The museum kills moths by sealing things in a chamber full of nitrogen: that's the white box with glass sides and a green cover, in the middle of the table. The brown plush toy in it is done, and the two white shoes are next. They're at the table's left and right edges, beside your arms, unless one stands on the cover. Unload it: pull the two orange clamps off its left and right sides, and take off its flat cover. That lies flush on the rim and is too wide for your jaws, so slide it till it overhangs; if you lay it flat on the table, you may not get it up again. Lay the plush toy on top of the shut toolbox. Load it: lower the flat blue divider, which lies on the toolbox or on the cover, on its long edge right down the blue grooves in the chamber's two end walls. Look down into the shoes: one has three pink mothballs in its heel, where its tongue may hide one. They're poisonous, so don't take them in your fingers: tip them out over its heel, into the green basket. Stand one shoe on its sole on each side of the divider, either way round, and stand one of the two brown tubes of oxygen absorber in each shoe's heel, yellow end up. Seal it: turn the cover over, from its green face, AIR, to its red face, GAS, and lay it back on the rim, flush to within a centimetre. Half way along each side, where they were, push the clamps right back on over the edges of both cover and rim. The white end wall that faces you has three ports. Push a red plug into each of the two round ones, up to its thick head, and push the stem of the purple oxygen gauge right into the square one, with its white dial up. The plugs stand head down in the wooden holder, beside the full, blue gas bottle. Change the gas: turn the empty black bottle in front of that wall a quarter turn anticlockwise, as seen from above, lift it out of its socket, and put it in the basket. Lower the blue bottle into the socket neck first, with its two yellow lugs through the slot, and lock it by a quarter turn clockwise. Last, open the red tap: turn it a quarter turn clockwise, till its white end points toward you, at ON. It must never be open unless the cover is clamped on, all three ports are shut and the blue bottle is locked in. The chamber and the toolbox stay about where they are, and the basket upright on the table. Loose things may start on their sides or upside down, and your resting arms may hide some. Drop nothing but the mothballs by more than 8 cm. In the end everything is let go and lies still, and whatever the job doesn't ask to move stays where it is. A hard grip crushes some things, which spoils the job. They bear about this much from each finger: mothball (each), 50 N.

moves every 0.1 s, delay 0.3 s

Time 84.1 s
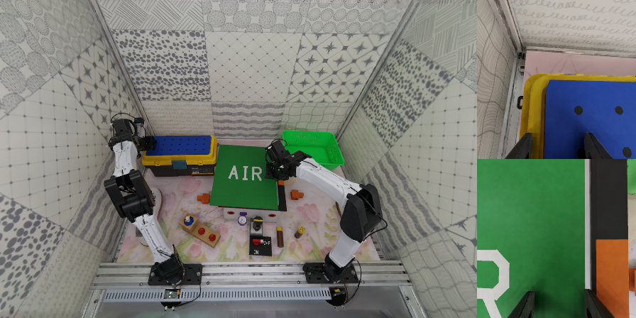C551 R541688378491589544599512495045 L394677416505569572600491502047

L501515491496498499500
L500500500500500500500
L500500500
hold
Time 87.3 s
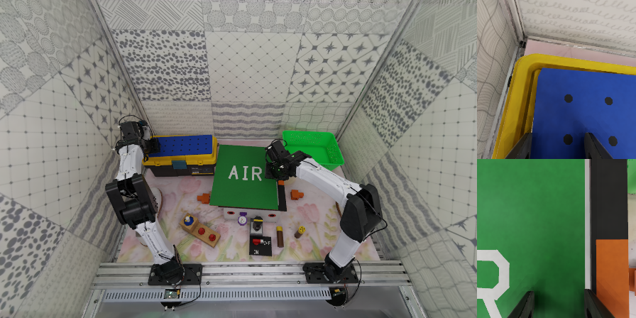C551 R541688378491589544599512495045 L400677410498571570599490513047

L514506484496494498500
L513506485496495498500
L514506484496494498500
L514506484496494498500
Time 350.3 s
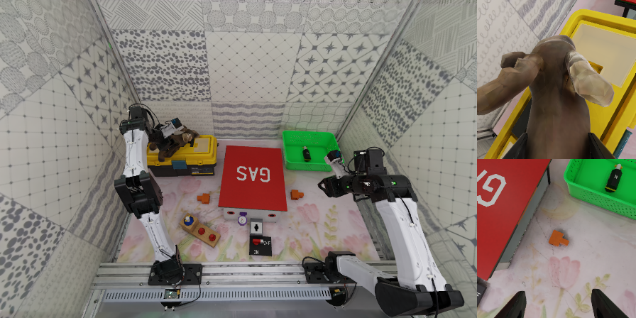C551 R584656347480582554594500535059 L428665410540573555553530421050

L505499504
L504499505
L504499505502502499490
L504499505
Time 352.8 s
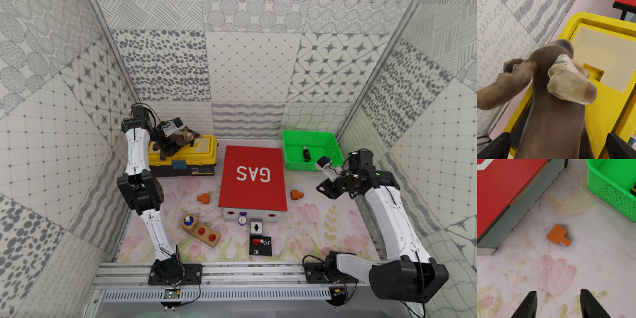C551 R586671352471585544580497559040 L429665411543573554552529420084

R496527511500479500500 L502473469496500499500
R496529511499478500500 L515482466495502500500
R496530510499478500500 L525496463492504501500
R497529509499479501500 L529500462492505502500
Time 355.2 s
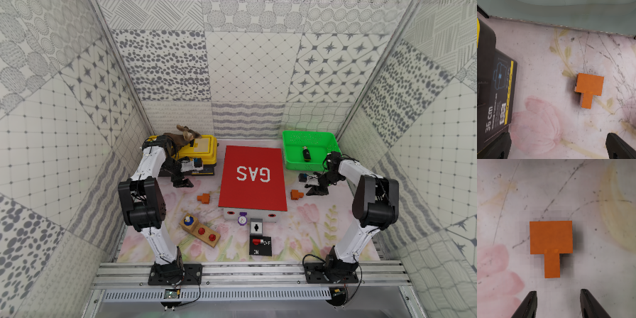C551 R588711370458591507507495600040 L449692373547588511510507401084

R498501497 L499521485498506505500
L497518488499505505500
L498520486497505504500
L498519486497504504500
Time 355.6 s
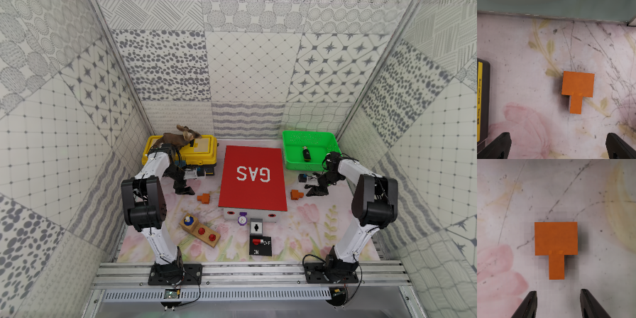C551 R587712368458591503506499600040 L450701369546589505503504400084

L498516488497504504500
L498515488496503504500
L497514488495503503500
L497514487495502503500
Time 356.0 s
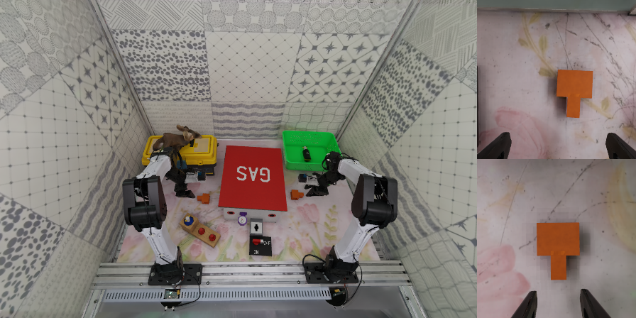C551 R587712368458591503506500600040 L451706367545589504499505400084

L497516486494502503500
L497517485494502503500
L497514487494502503500
L497511488494501503500
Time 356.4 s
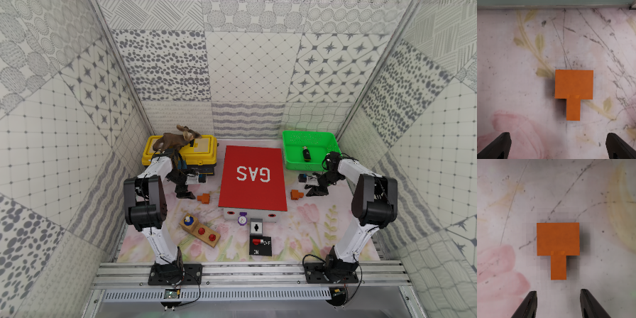C551 R587712368458591503506500600040 L451708367544589504497506400084

L497508489494501503500
L497507488494501503500
L497507488494501503500
L497507488494500503500
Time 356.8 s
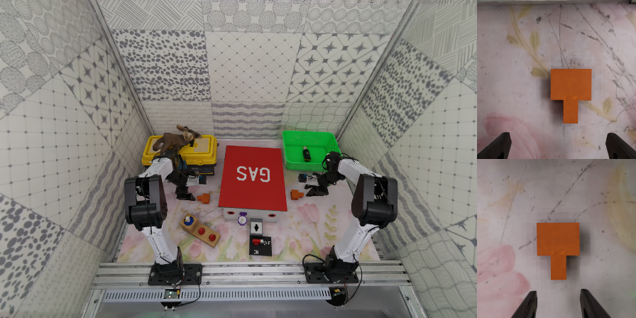C551 R587712368458591503506500600040 L451710366544590503496505400084

L498506489494500502500
L499505490495500501500
L500503493497500501500
L500501495
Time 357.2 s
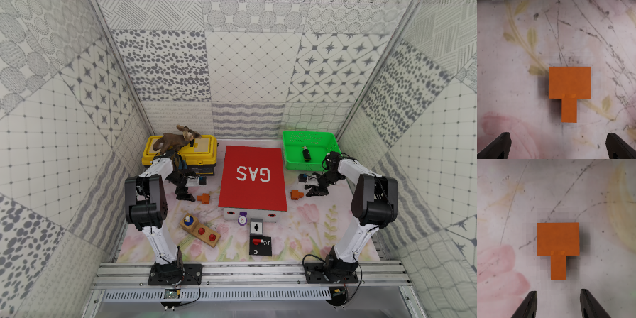C551 R587712368458591503506500600040 L450711366543590501495504400084

L500499498
hold
L500498501
L500498502
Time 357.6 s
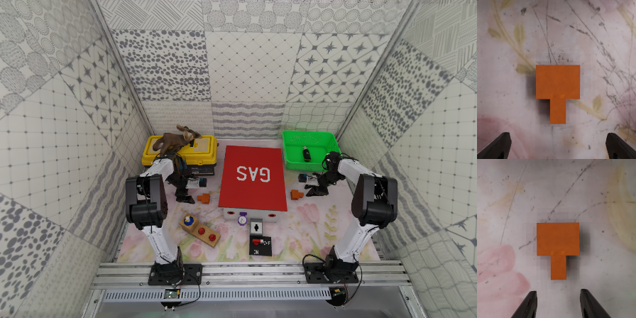C551 R587711368458591503506500600040 L450712363542591497495500400084

L500498502
L500498502
L500498502
L500498502
L500498501
L500498501
L500498502
L500498501
L500498501
L500498501
L500498501
L500498501
R497505502501501500500 L503503504502499499500
R494510505502501500500 L506509506503499499500
R491515504 L508514505
R490520500 L511516504
R492522497 L510516503
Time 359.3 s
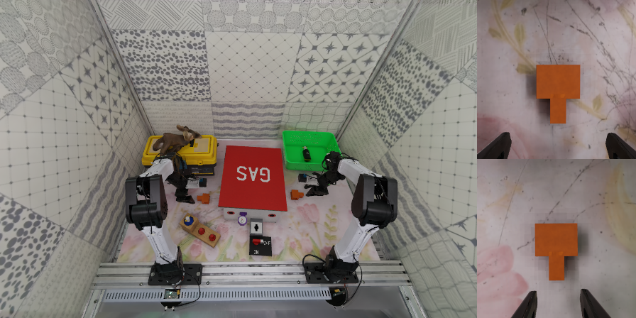C551 R587712370458591505506497600040 L450713364541591499495501400084

R494519497 L509516503
R495516497 L507515502
R496514495 L507514500
R496513493498501501500 L507515498497500498500
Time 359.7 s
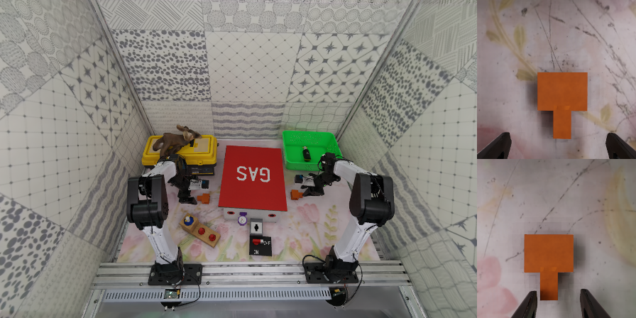C551 R584716371458590505505496600040 L453716364541591501495503400084

R496513492497501501500 L507516496496500498500
R495513491496501501500 L507516495495500498500
R496512491496501501500 L506516495495500498500
R497509492497501500500 L505515495495500498500
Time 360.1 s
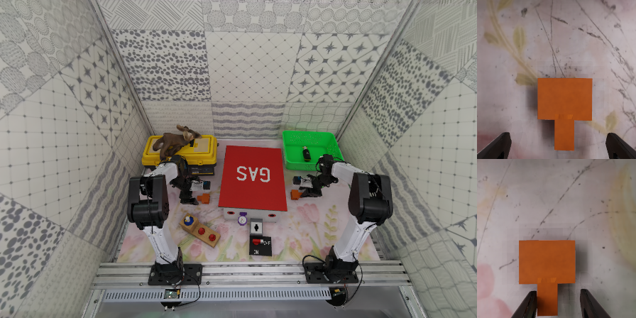C551 R583719371457590506505496600040 L454718365541591502495505400084

R499507492497501500500 L504513496496500498500
R499506493 L504512496496500498500
R499505492497501500500 L504511496496500498500
R499505492497501500500 L504509496496500498500
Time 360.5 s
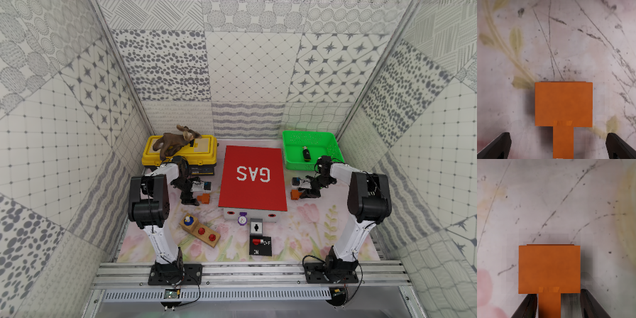C551 R582720371457590505505497600040 L454719364541591502495504400084

R499505493 L503505498
R500503496 L502501499
hold
hold
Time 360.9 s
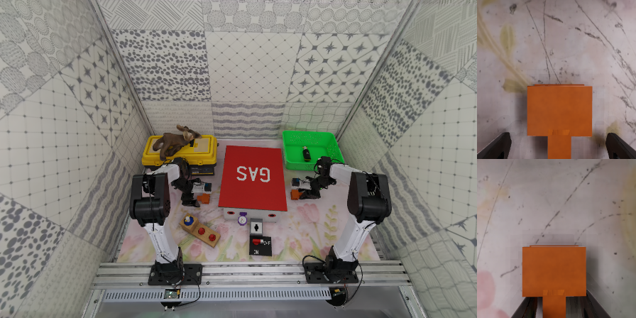C551 R582722369457590504505499600040 L455722363542591498495501400084

hold
R501500500500500500460 L500500500500500500460
R501500500500500500460 L500500500500500500460
R501500500500500500483 L500500500500500500460
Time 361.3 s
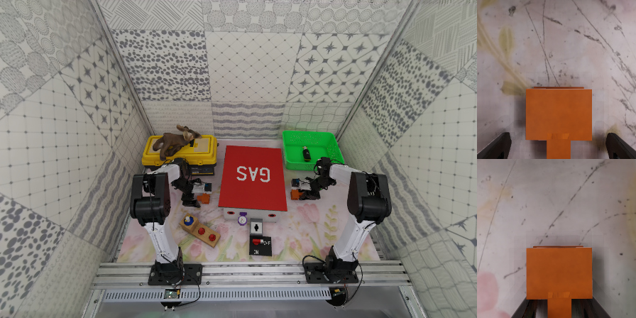C551 R582722369457590503506499600040 L455722363543590498495500400084

R501500500500500500485 L500500500500500500460
R501500500500500500485 L500500500500500500464
R501500500500500500485 L500500500500500500485
L500500500500500500485
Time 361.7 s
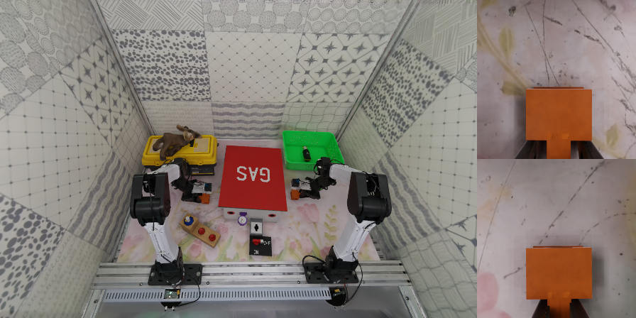C551 R582722369457590503506499600016 L455722363543590498495500400016

L500500500500500500485
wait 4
R500487499 L500487500
R500474499 L500475500
R497459500 L500462501
R495446505 L500451504
R485435512504500500490 L508442512503500501490
R474431514503500500490 L516438518
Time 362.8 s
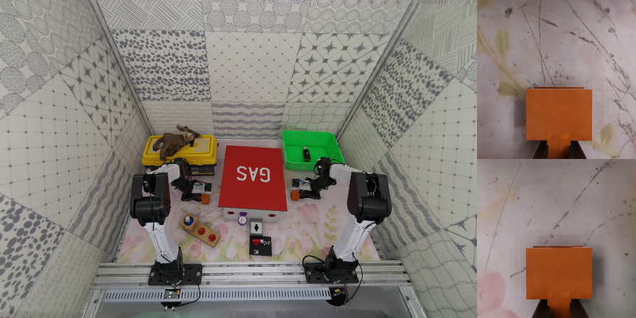C551 R582720368457590500506503600016 L456720362543590495495497400016

R465431514 L524441526
R463433511 L526447529
R476452504498503500490 L520466523497499500490
R489474497497503499490 L514482514494498500490
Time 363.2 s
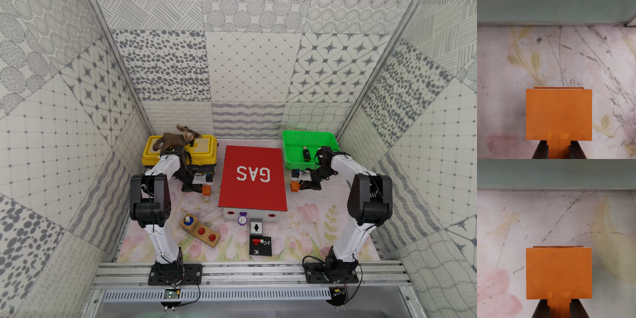C551 R577705373457590503504498600016 L459705369543590499494502400016

R499493492495503499490 L508491505494498501490
R501497494497502499490 L506490504496498501490
R501496498 L505489506
R501496500 L504489507
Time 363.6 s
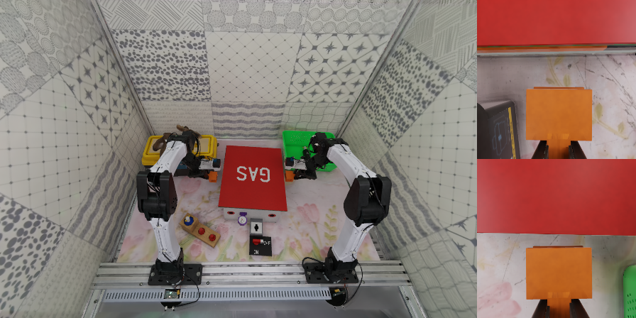C551 R569691376456590504504498600016 L466695378543590499493502400016

R501496501 L503491507
R501496501 L503492507
R501496502 L504492508
R500496502 L503492507
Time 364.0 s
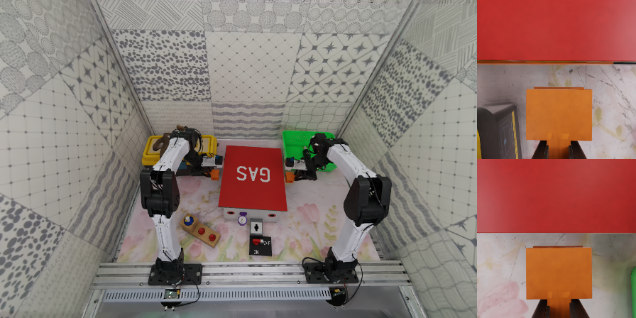C551 R569692375457590502505500600016 L468692380543590498494501400016

R500496502 L501494505
R500496502 L500495502
R500497501 L499496502
R500497501 L499496503
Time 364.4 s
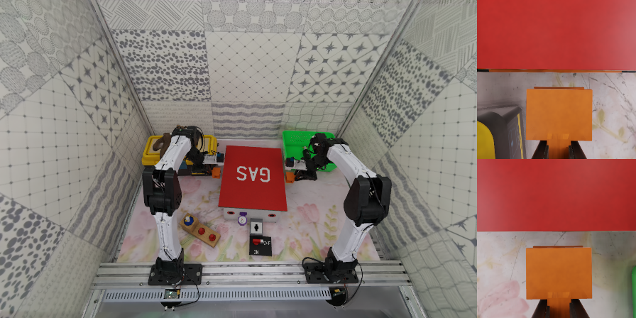C551 R569691375457590502506500600016 L470691382543590498494500400016

R500498500 L499496503
R500498500 L499496503
R500498500 L499498502
hold
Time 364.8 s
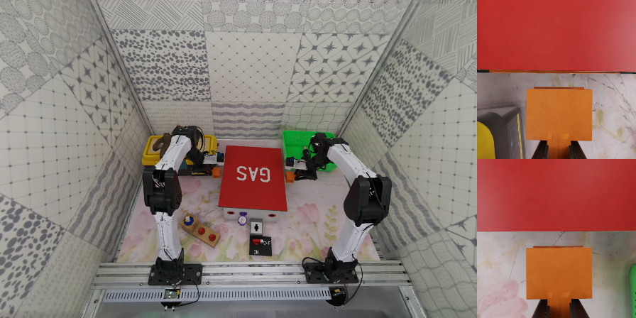C551 R569691375457590503506500600016 L470691382543590498494500400016

hold
hold
hold
hold
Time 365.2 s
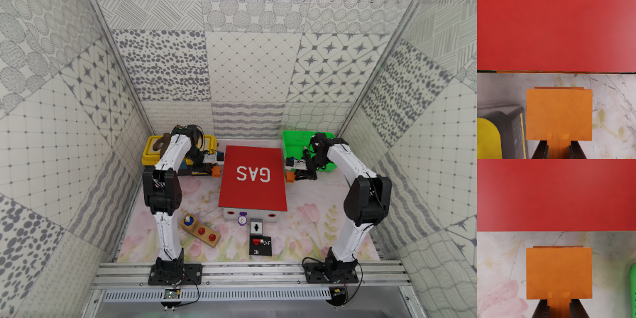C551 R569691375457590503506499600016 L470690382543590498494500400016

hold
hold
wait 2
L502500500
L504501500
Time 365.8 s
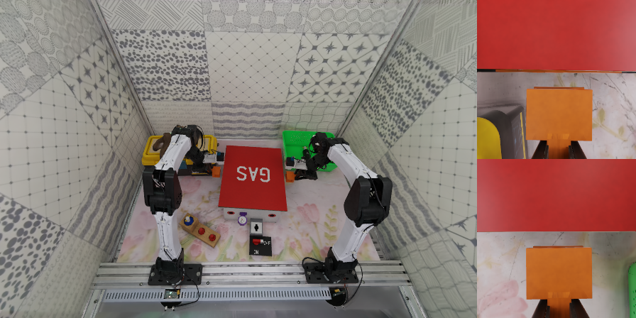C551 R569691375457590503506499600016 L470690382542591498494500400016

L506501500
L507501500
R497501501 L506501500
R494501501500501500490 L506501501
R493501501 L505501501
R491501501 L505501501
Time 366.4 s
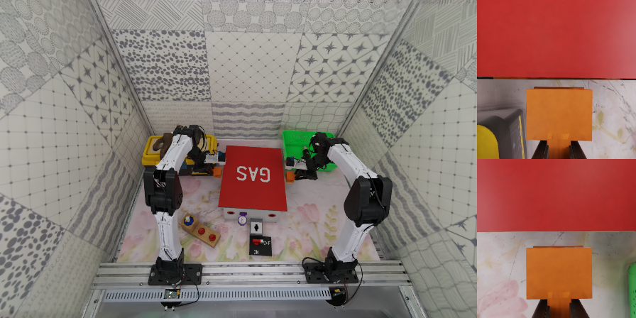C551 R569691375457590503506499600016 L471690382542591497494500400016

R492501500 L505501501
R493501500 L505501502501500499490
R494501500 L511500501501500497490
R494501500 L518499501501501495490
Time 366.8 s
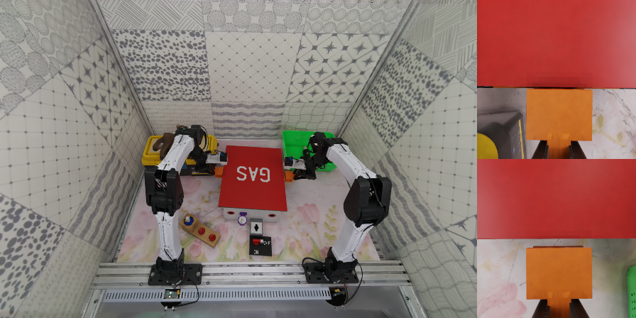C551 R568690376457590504506498600016 L473690382542591497494500400016

R493501500 L524498499501502494490
R492501501500501501490 L528498498501503493490
R487500502500500502490 L528496497500502492490
R481499502500500504490 L526495497500502491490
